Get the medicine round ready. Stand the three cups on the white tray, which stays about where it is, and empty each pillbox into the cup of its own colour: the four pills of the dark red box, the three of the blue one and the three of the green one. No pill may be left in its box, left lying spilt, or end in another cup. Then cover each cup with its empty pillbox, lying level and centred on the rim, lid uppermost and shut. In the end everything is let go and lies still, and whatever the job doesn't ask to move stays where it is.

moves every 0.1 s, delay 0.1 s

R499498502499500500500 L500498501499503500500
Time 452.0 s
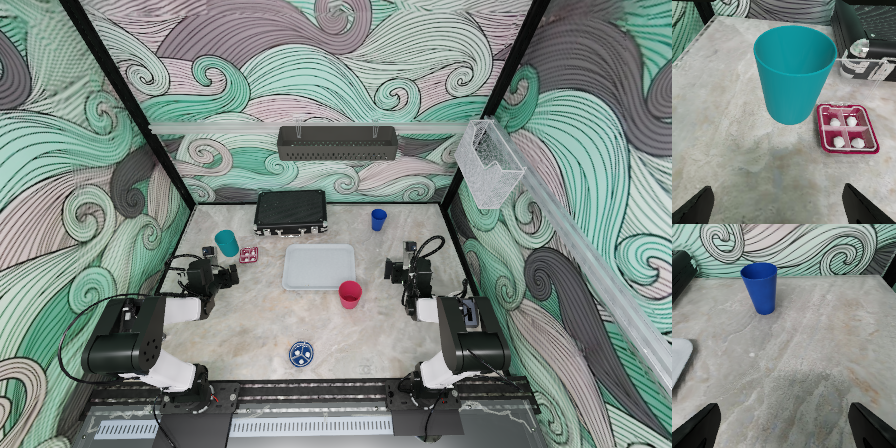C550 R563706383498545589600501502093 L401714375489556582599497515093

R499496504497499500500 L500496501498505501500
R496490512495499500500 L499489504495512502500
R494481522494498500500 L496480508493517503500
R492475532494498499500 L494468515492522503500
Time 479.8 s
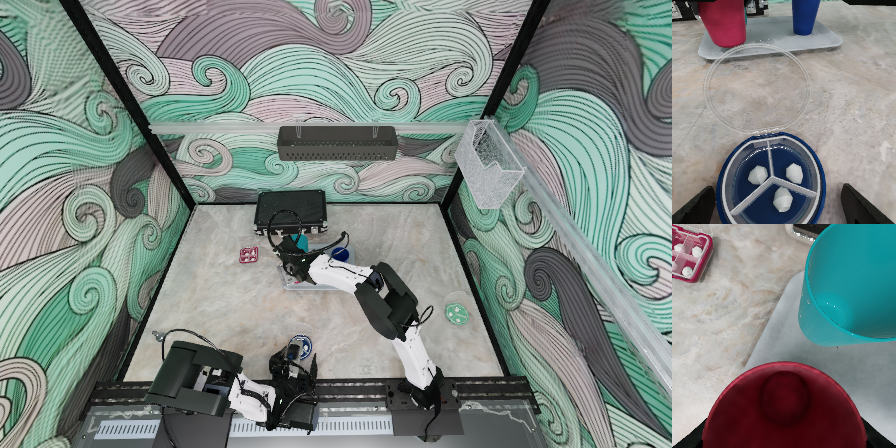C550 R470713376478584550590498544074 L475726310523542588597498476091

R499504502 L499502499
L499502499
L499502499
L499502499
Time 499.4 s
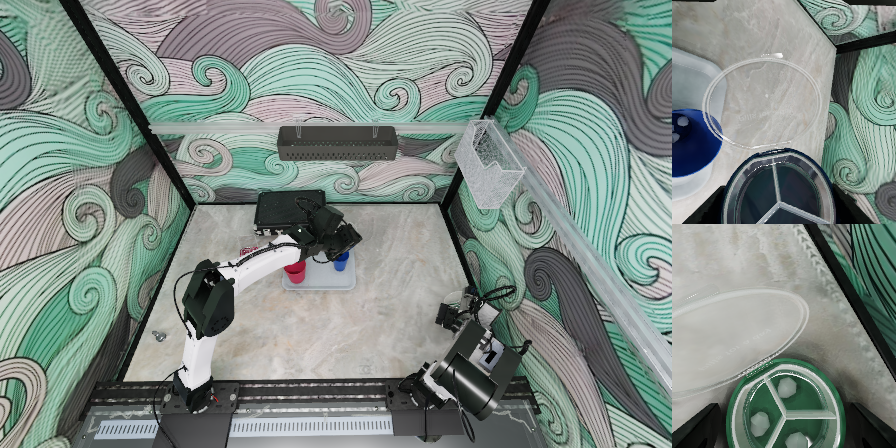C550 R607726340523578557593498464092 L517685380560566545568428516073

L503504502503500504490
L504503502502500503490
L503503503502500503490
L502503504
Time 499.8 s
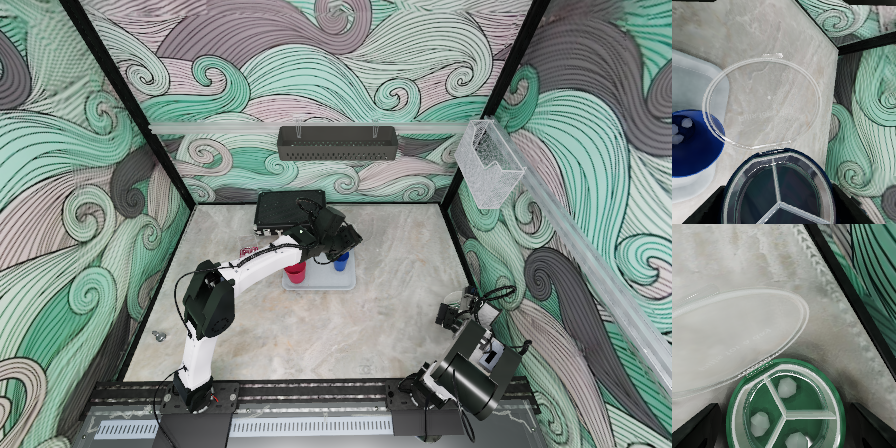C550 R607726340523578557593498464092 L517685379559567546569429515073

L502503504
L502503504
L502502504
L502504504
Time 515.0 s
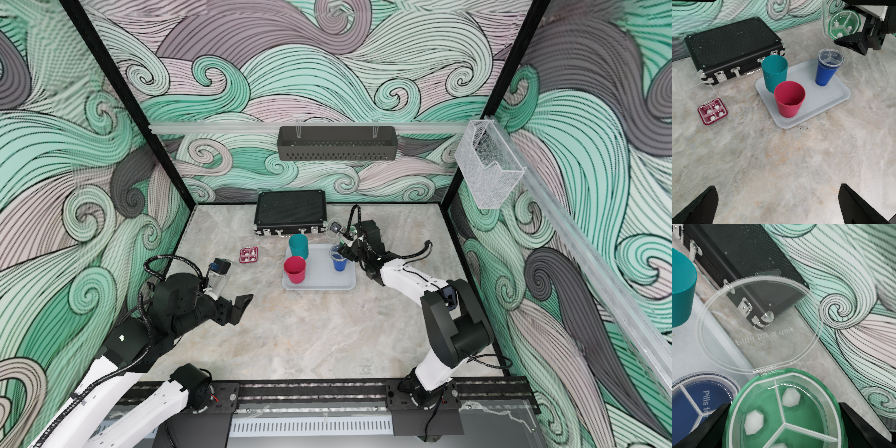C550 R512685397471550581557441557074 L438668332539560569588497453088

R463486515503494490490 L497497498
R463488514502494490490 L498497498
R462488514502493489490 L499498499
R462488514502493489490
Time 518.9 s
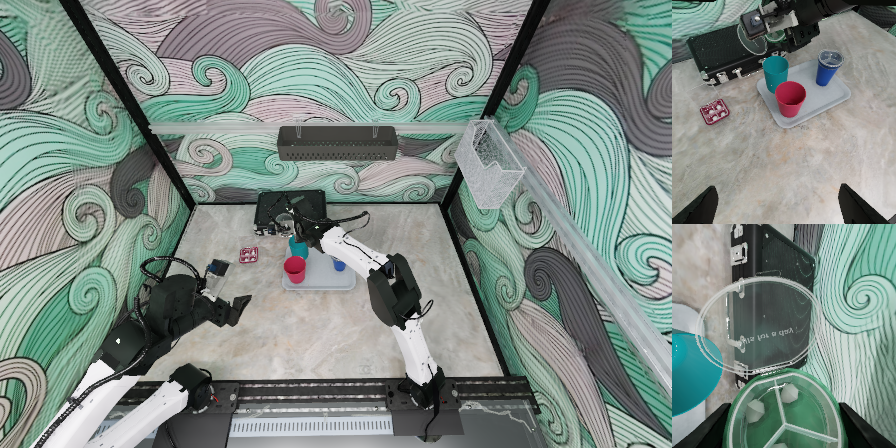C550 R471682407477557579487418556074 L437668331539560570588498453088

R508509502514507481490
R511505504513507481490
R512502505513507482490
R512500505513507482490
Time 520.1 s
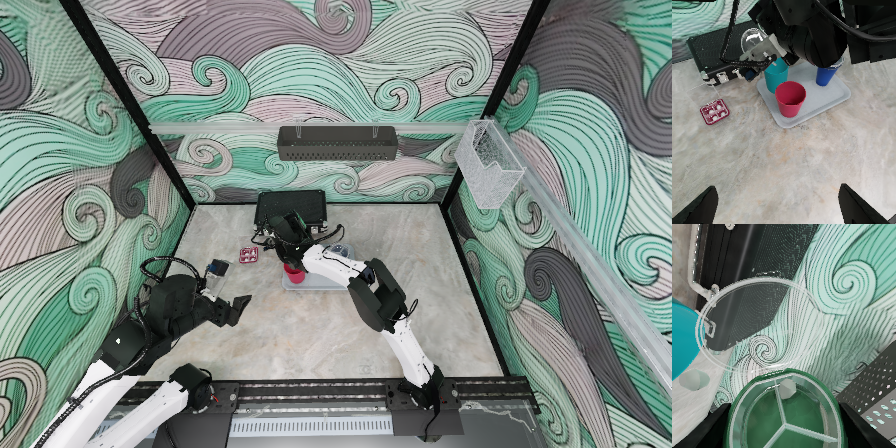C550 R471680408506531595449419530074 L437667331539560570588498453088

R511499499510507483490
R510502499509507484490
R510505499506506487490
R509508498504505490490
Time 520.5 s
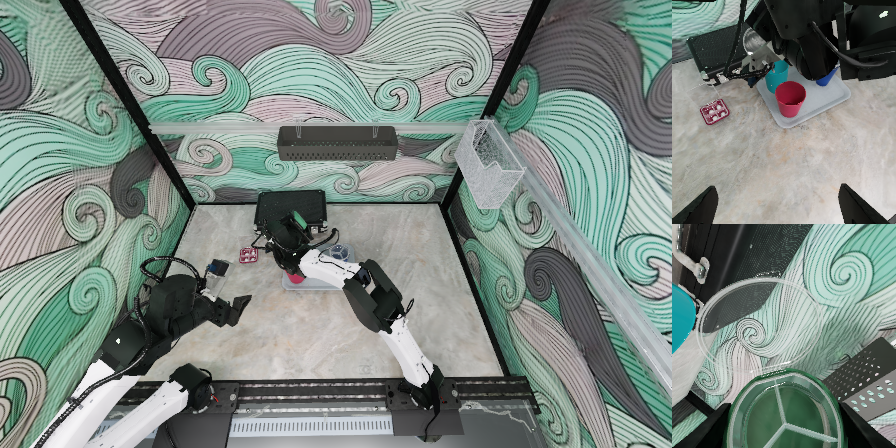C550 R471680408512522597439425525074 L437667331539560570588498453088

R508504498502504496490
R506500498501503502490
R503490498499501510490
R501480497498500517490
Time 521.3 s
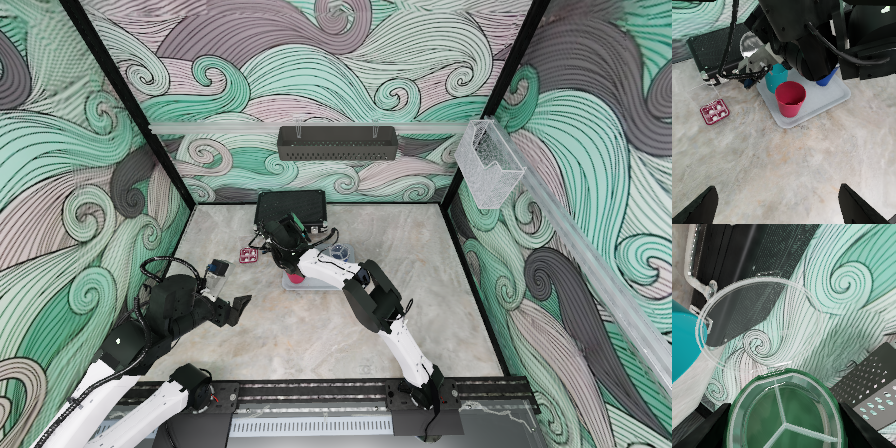C550 R469681406505532595451418530074 L437667331539560570588498453088

R504479498489496528490
R503481498488496528490
R501480497487495528490
R500479496487494528490
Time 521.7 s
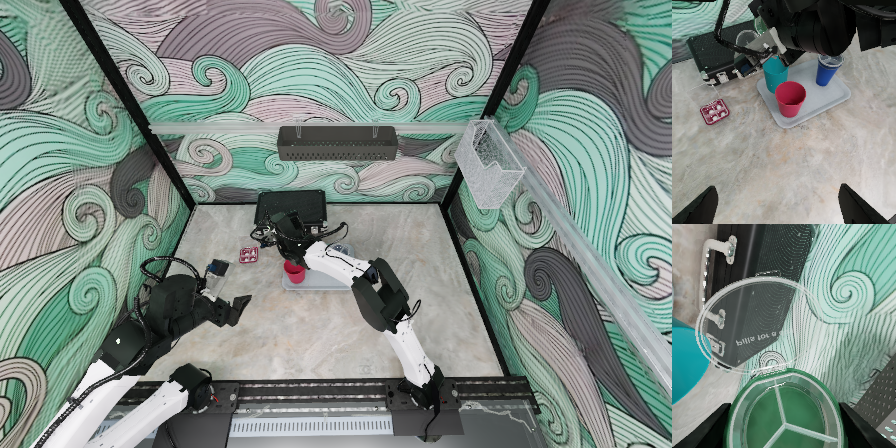C550 R469682407492545589468414540074 L437667331539560570588498453088

R501477496486494527490
R502474496486494527490
R504477498485495526490
R506481498484495525490
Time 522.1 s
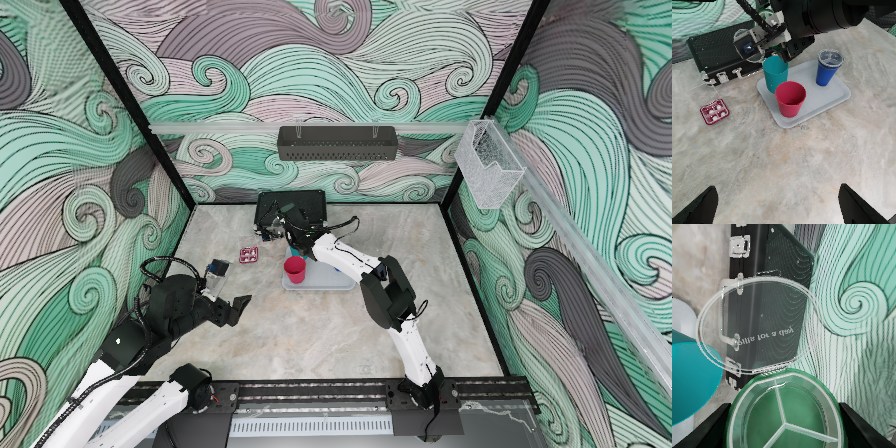C550 R469682407477555580484417553074 L437667331539560570588498453088

R506485499486497520490
R506486499489498516490
R504486499493499512490
R503489500494499510490
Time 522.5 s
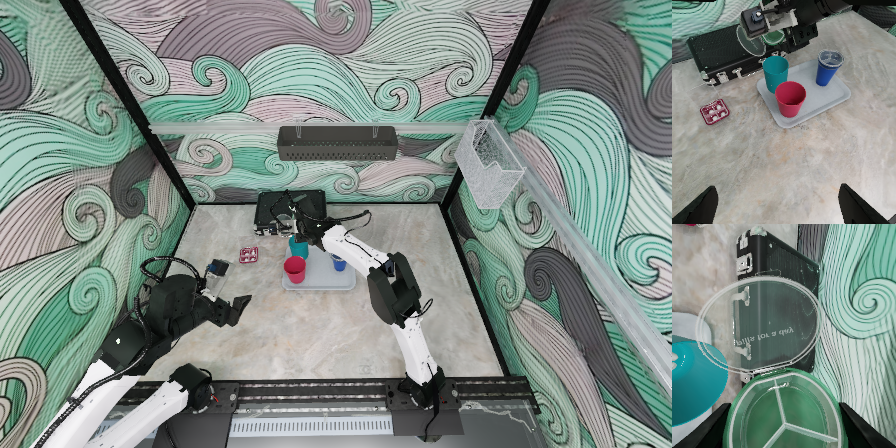C550 R471682408468561572495423563074 L437667331539560570588498453088

R504491501495499508490
R507489503496500508490
R509491505496501507490
R508493503497501506490
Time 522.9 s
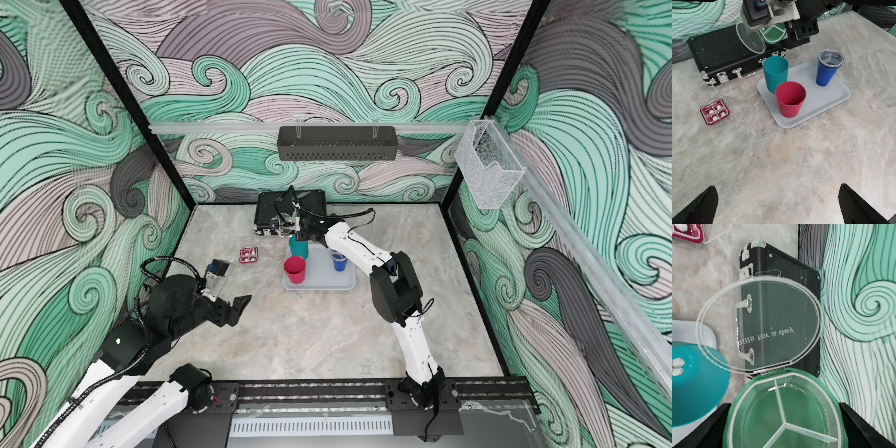C550 R472682409463563569498426567074 L437667331539560570588498453088

R505492502498501505490
R503493500499501504490
R502493500499501503490
R503493500
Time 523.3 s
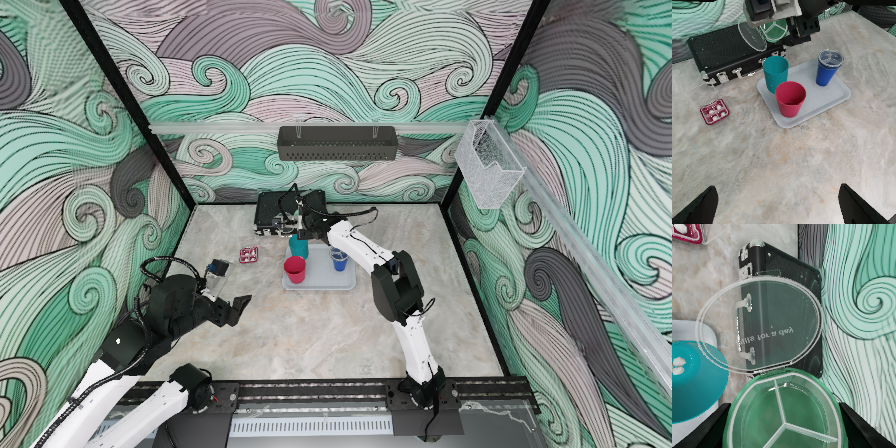C550 R473682409462563568499427568074 L437667331539560570588498453088

R503493500
R503493501
R503493501
R503493501
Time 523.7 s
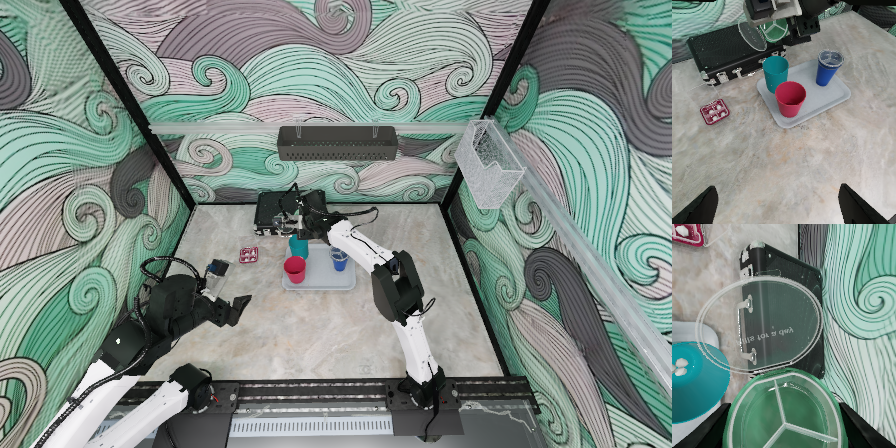C550 R473682409462564567501428569074 L437667331539560570588498453088

R501493500
R500493500
R500493499
R500493499
R500494499
R500494499
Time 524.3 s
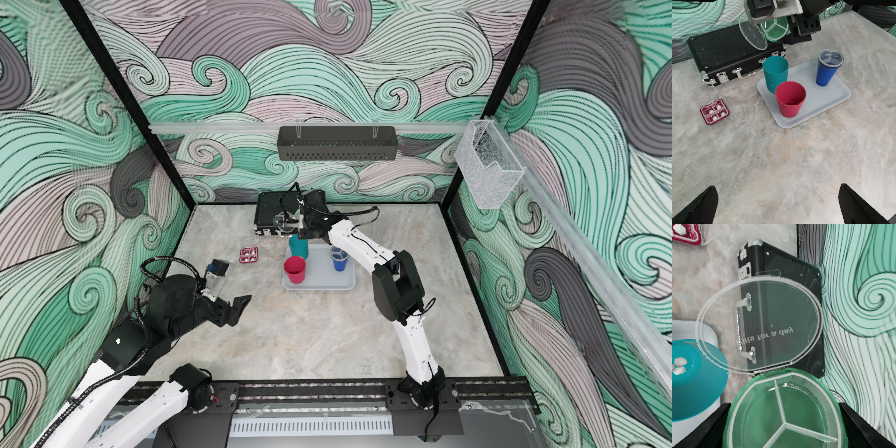C550 R474682409462563567502428569074 L437667331539560570588498453088

R500496500
R500498500
hold
hold
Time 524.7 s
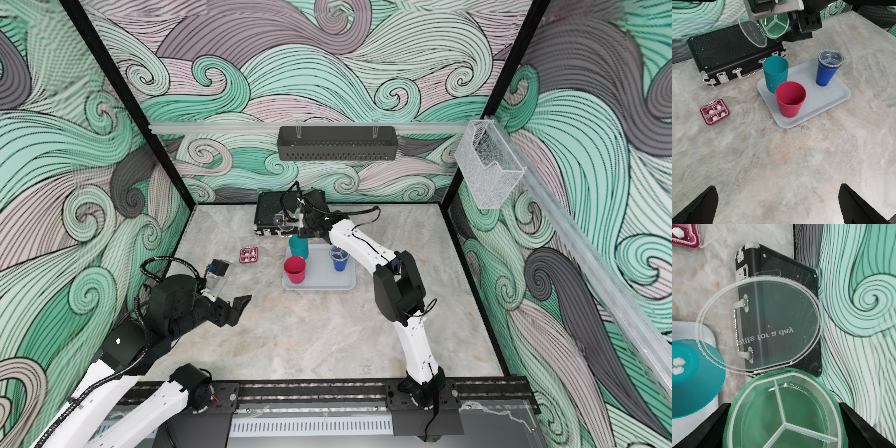C550 R473680409462563568502427568074 L437667331539560570588498453088

hold
R500500500500500503490
R499498500499500505490
R500495499498500512490
R501494499497500518490
R502494498496500523490
R500494498496500527490
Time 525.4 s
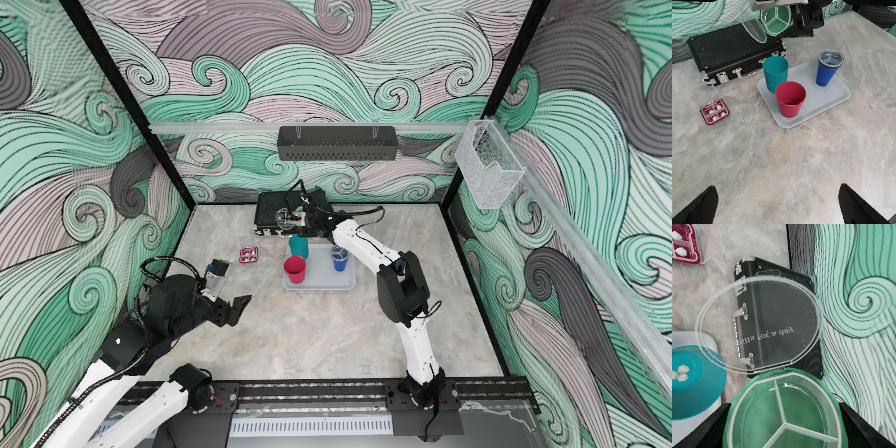C550 R475678409454559566511430571074 L437667331539560570588498453088

R498494497496500529490
R496494495496499530490
R496492494496499530490
R497490494497498531490
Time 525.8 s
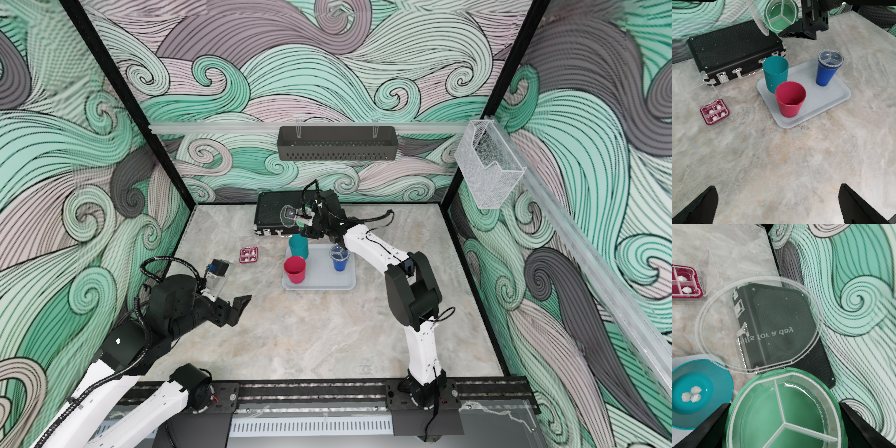C550 R476677407441550564530440574074 L437667331539560570588498453088

R499489494497499531490
R500489494497499531490
R501490493497499531490
R501489492498499532490
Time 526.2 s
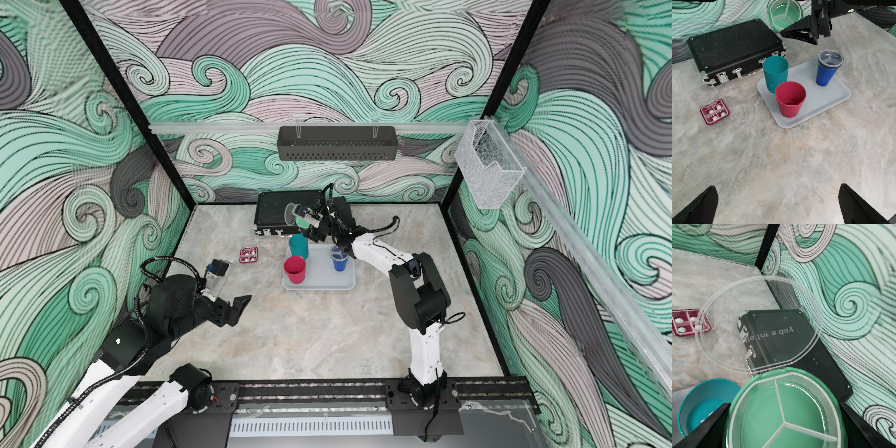C550 R478676405430535562545455577074 L437667331539560570588498453088

R502489491498499532490
R503488491498499532490
R503487492499499532490
R504489492499499532490
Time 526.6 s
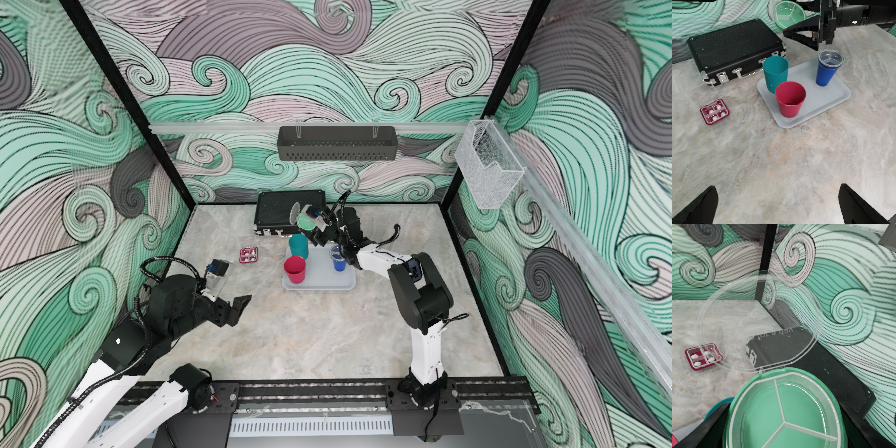C550 R479674403423517561556473578074 L437667331539560570588498453088

R505494493498499531490
R505502494496499530490
R506511496494499529490
R506515496493499529490
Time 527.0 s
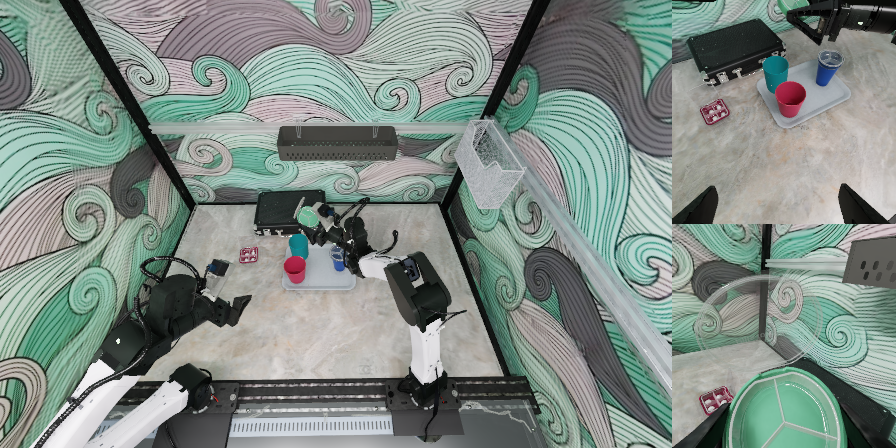C550 R480669401421493560561491579074 L437667331539560570588498453088

R507514496493500528490
R506512496493500527490
R506511497494501522490
R506512499495502518490
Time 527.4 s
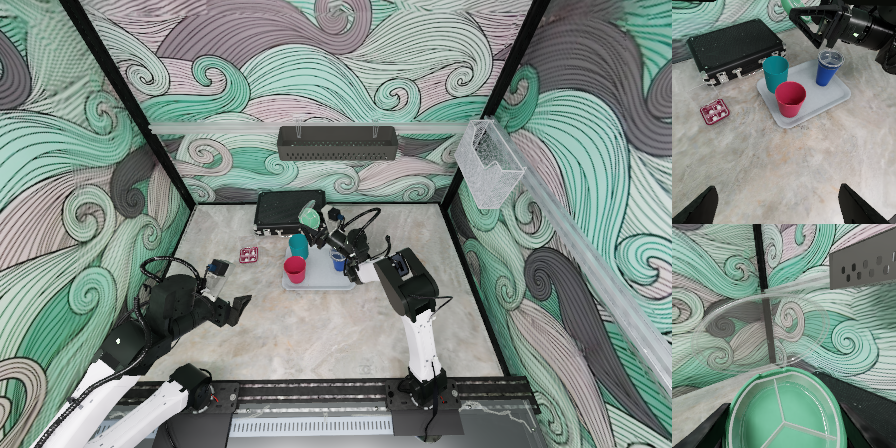C550 R481669400423477559559510580074 L437667331539560570588498453088

R504514499496502511490
R503517499496503506490
R502521500494503499490
R501524501492503494490
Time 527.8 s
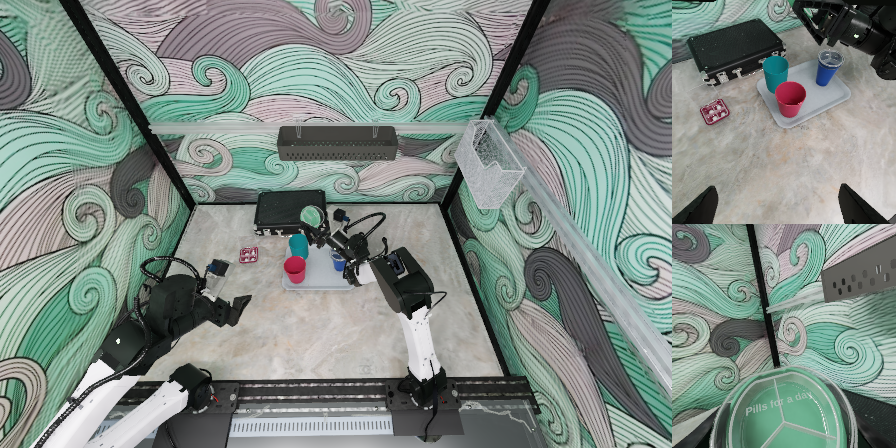C550 R482667400425470559557516581074 L437667331539560570588498453088

R500530500488503486490
R499530498486503480490
R498529495487502475490
R497534493486501472490
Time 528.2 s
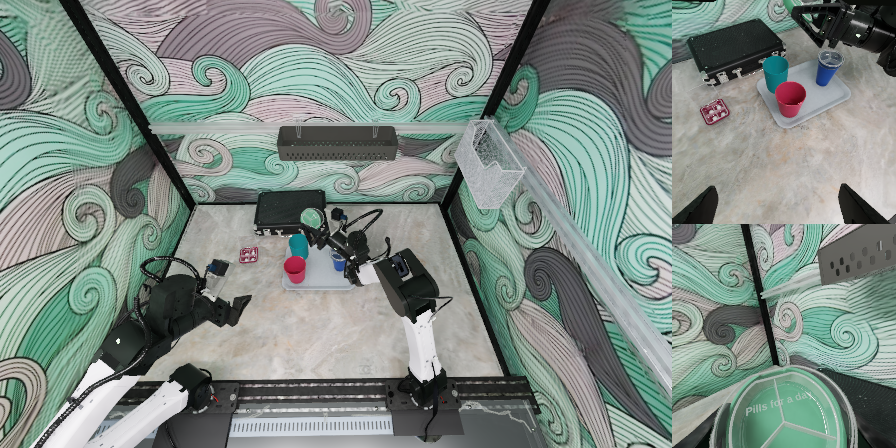C550 R482668400424484563561515578074 L437667331539560570588498453088

R495547491484501470490
R494558490482500468490
R492562489482500467490
R493556489483500469490
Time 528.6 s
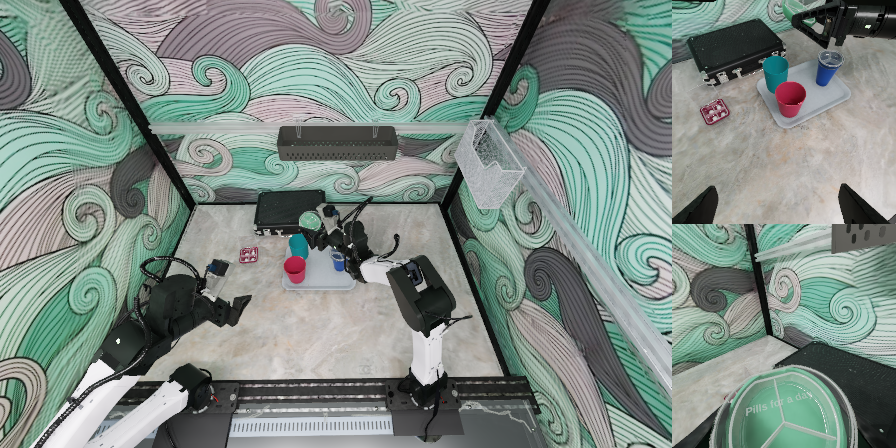C550 R480676397422512562563509577074 L437667331539560570588498453088

R496542493488501476490
R499534494491502481490
R500530495494502484490
R500527495495502486490
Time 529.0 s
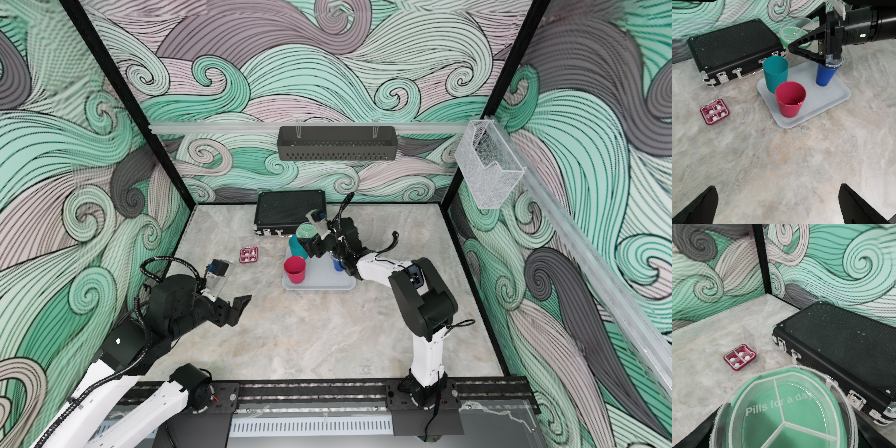C550 R479685395426533559563505577074 L437667331539560570588498453088

R498522496496501488490
R498517497498501490490
R498515498499501492490
R498517498499501493490
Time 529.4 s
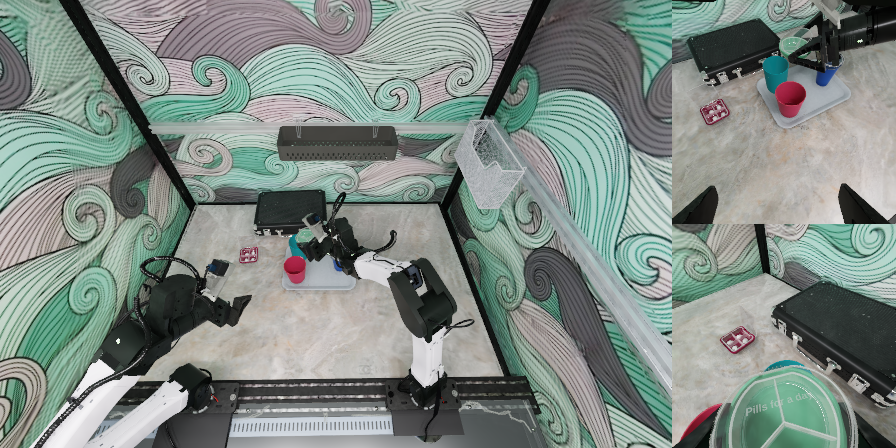C550 R478689393429541557563502577074 L437667331539560570588498453088

R497517498499501494490
R498514499500501495490
R498512500500501496490
R499512501500501496490
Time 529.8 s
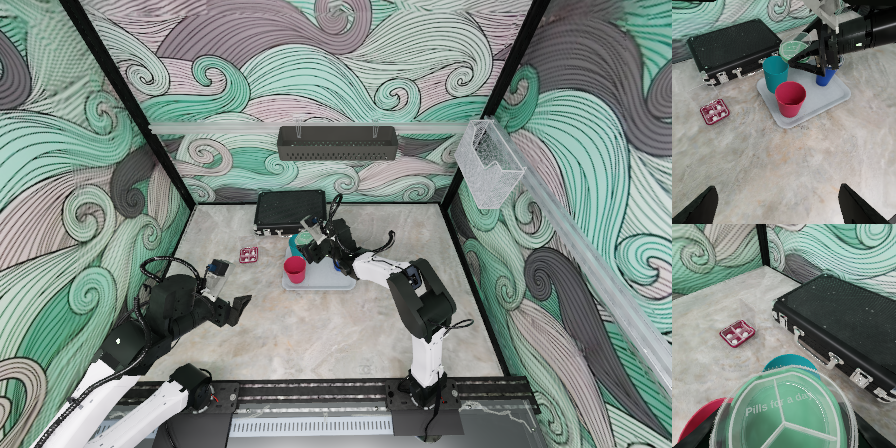C550 R478690392430544557563502577074 L437667331539560570588498453088

R499511502500501497490
R499511502500501497490
R499510502500501497490
R499510501
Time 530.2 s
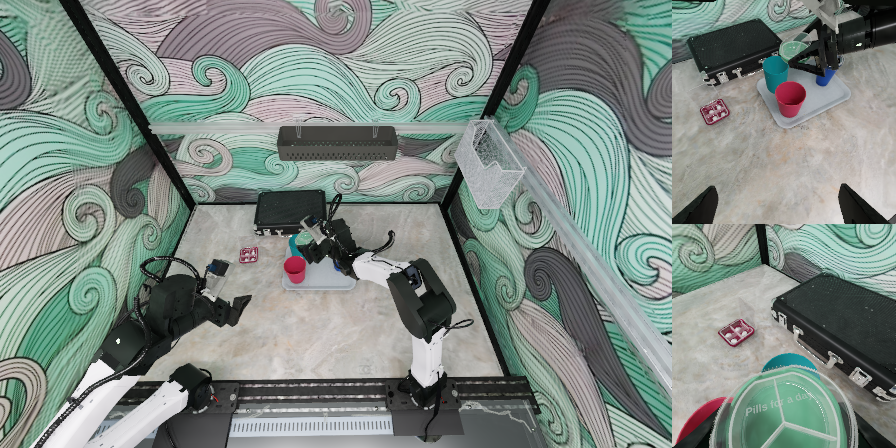C550 R478690392431544557564501577074 L437667331539560570588498453088

R499510501
R500511501
R500510501
R500506500
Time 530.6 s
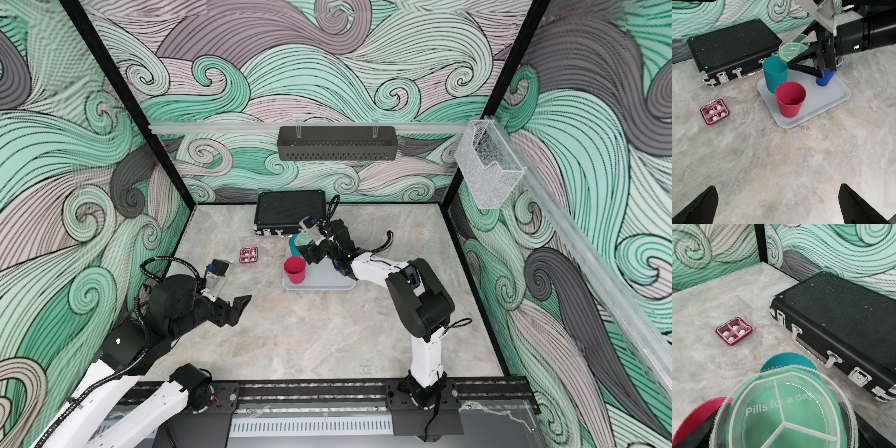C550 R477693392432545557564499577074 L437667331539560570588498453088

hold
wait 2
R497498502
R495498505
R488497512
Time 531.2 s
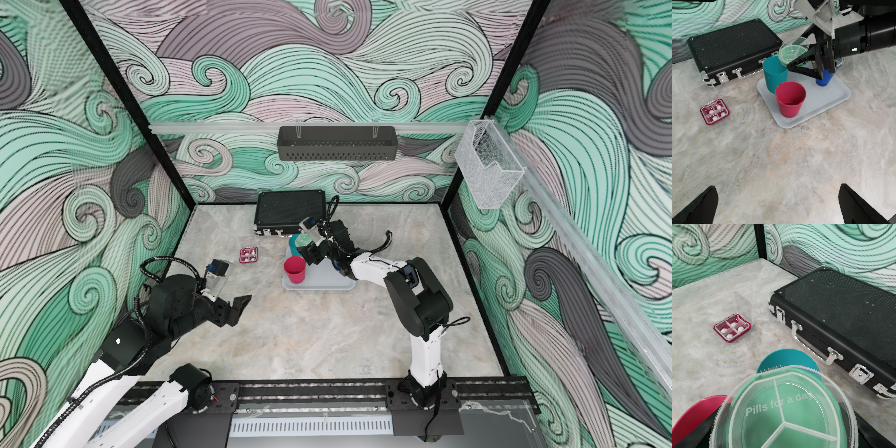C550 R477692393432545557564499577074 L437667331539560570588498453088

R483499516
R487502512
R489507510
R491511509
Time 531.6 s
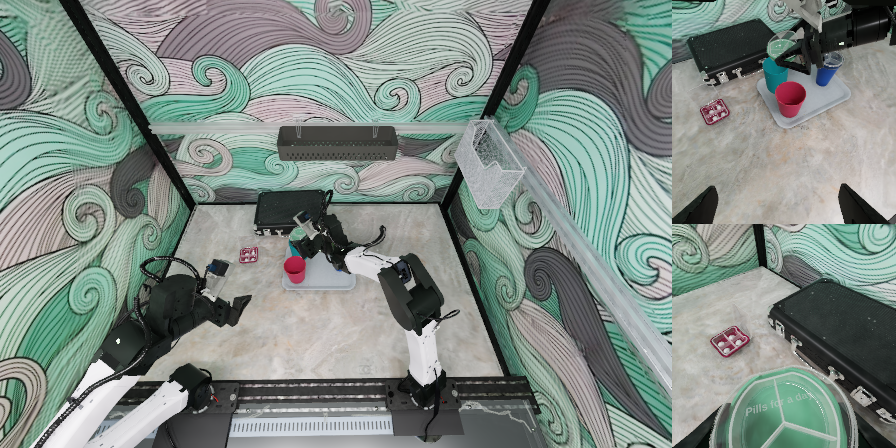C550 R472691398431544557564499577074 L437667331539560570588498453088

R492509509
R495512506
R497512503
R498512503
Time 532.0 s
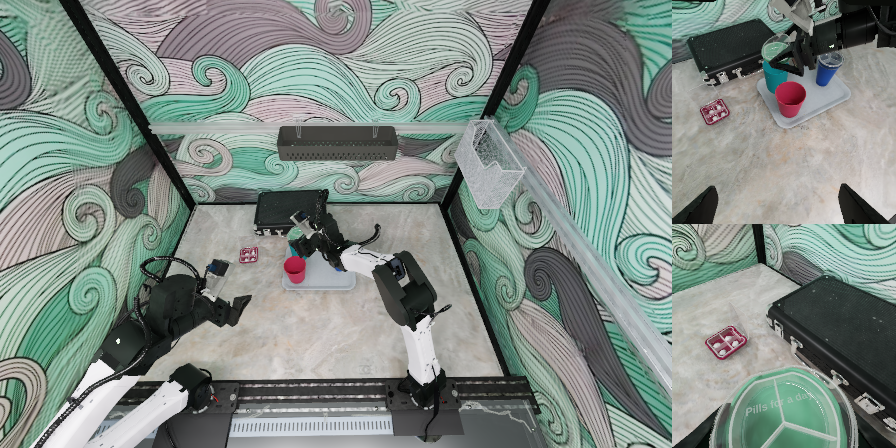C550 R470694400432546557564499577074 L437667331539560570588498453088

R498508502
R498506502
R498504502
R498505502
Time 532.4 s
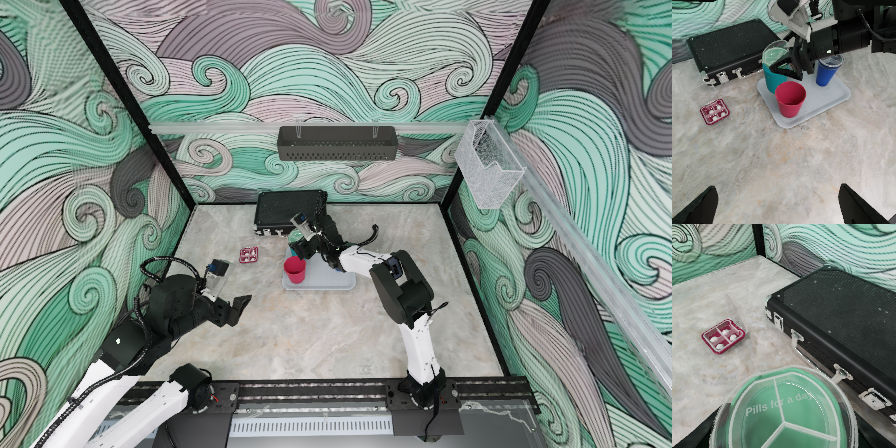C550 R470697400432547556564499577074 L437667331539560570588498453088

R499506502
R499506501
R500504500
R500504500
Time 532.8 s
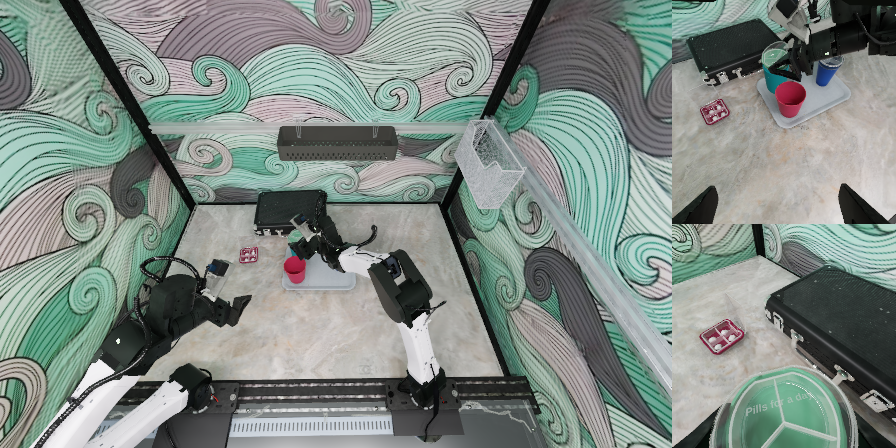C550 R469698400432547557564499577074 L437667331539560570588498453088

R500504500
R500505499
R500505499
R500505499
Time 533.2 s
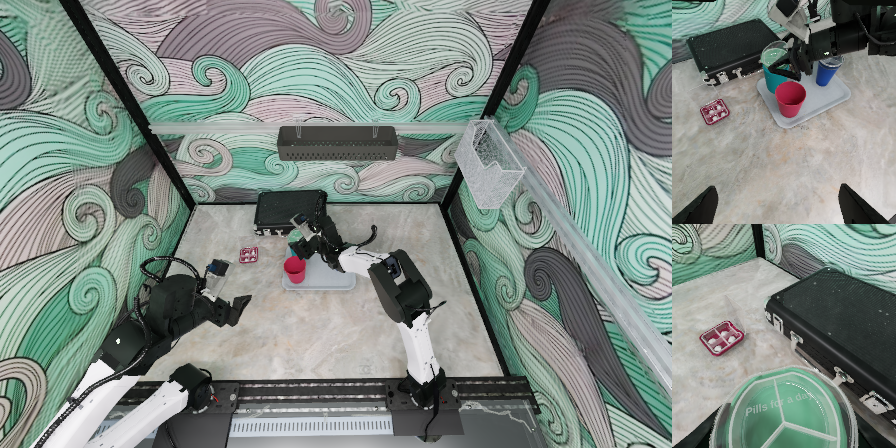C550 R469698401432546557564499577074 L437667331539560570588498453088

R501505499
R502506499
R502505498
R501504499
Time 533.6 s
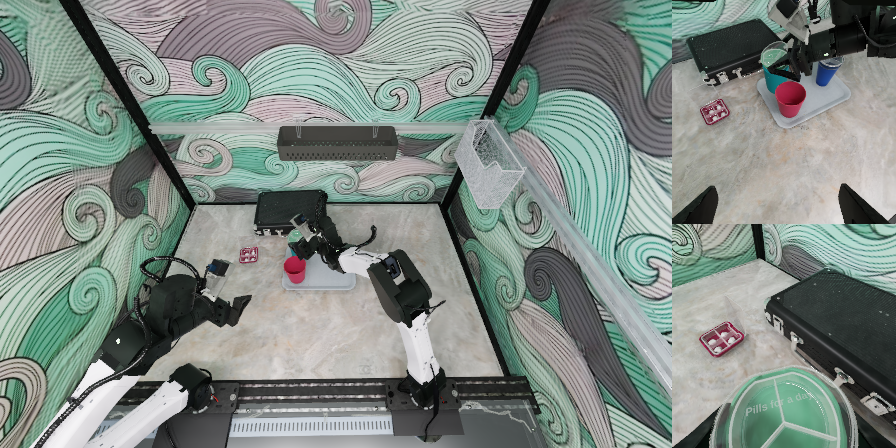C550 R469699400432545557564499577074 L437667331539560570588498453088

hold
hold
hold
hold
R500499500501500500516 L499501503501497499500
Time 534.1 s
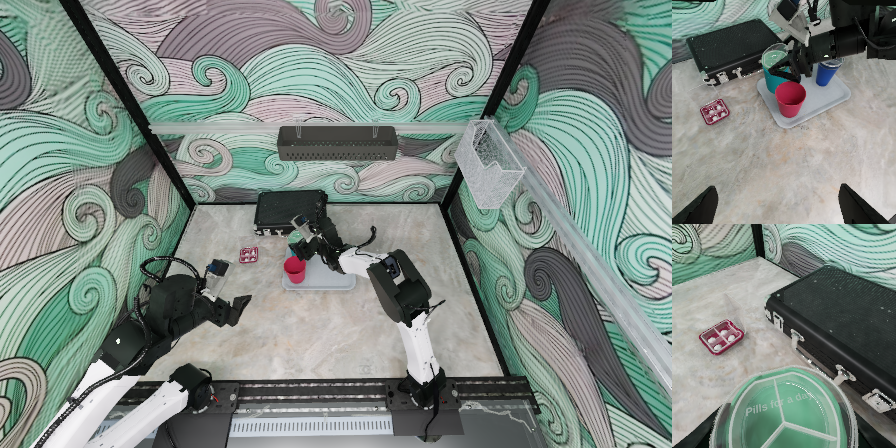C550 R469699400432546557564500577074 L437667331539560570588498453088

R500499500501500500516 L498502506502495499500
R500500500500500500512 L494508516503490499500
L491516523502487499500
R504500496 L488526531502486500500
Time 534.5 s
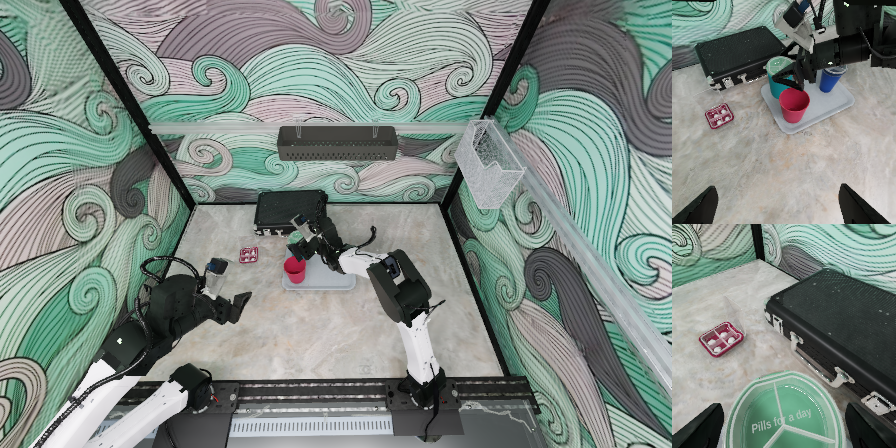C550 R469699401432545558564499577088 L437668334536557574590499457088

R507498494 L488529535502486500500
R515492487 L487530538503487499500
R521480483 L488528538504488498500
R526465479503501501500 L489525538505490498505
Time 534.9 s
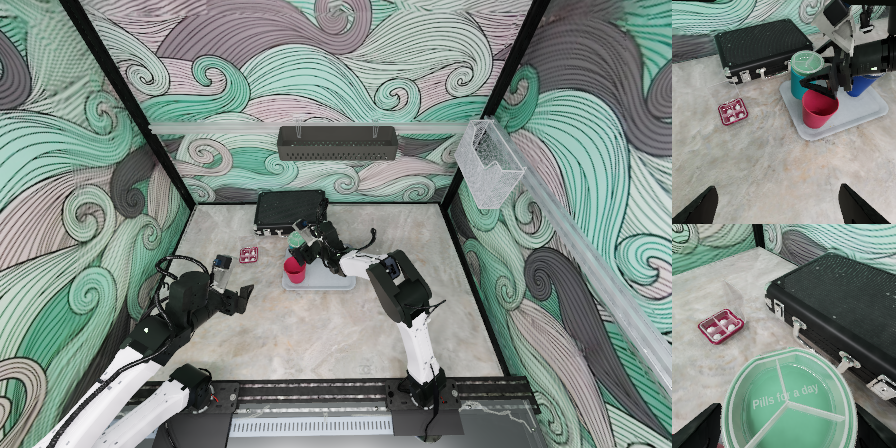C550 R472704396433549556564501576088 L433678344525557578595500469088

R530456480504503502500 L490524538505491498505
R533458482502506501500 L490523537505492498500
R536465482500508499500 L490524537506492498500
R539474482498510498500 L490524536506492498500
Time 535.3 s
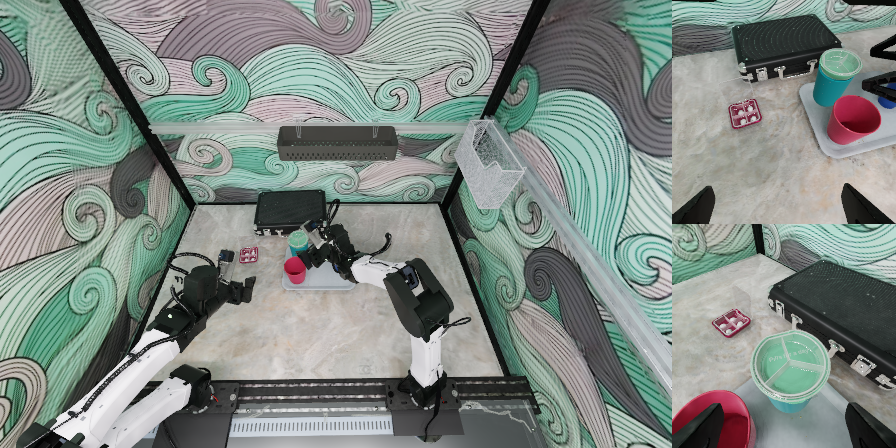C550 R480693390434547559567500574088 L429688355518557581598500479092

R542481482496511497500 L490524536506493498500
R544486482495512497500 L489521536508492498500
R545487482495511497500 L489521536508492498500
R546489481496511497500 L489522535508491498500
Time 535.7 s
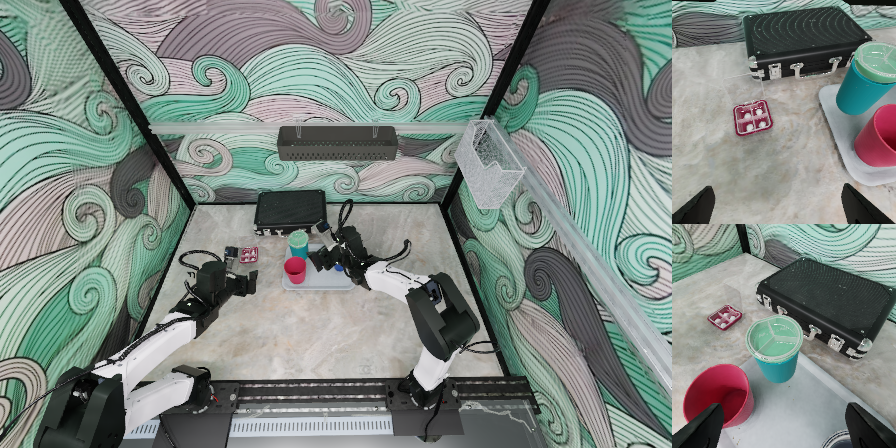C550 R492689384442550564574500567088 L427699365512555582599500485092

R546489481496511497500 L488522535508491498500
R545490481496511497500 L487522534508489498500
R544491481496510497500 L486522534508489498500
R532494486497507498500 L489511524507491498500
